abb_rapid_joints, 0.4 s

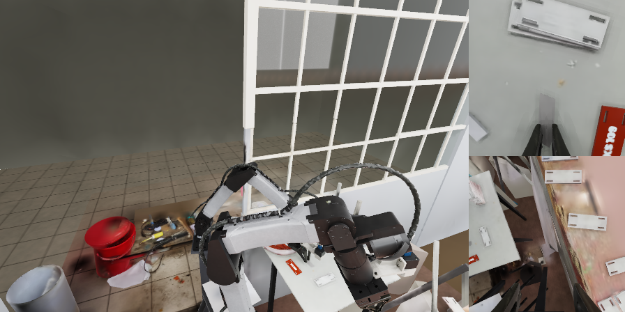R joints -14 78 99 -83 -7 -11, 258 -379 313, 46 -13 -88, -30 -95 -2, 54. L joints -17 124 85 -30 10 42, 386 -36 12, 20 -34 -92, -96 -25 -12, 12. Camera -136 -595 800, 31 86 -40, 94 -33 0
T_ROB_R: MoveAbsJ [-13.9,78.1,99.0,-82.9,-7.2,-10.7], vmax, fine, tool0;
T_ROB_R: g_MoveTo 54.1;
T_ROB_L: MoveAbsJ [-17.0,124.1,85.0,-30.1,9.9,41.6], vmax, fine, tool0;
T_ROB_L: g_MoveTo 12.4;

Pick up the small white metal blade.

T_ROB_R: g_MoveTo 50.9;
T_ROB_L: MoveAbsJ [-17.0,124.0,84.5,-30.6,10.1,41.6], vmax, fine, tool0;
T_ROB_L: g_MoveTo 5.3;
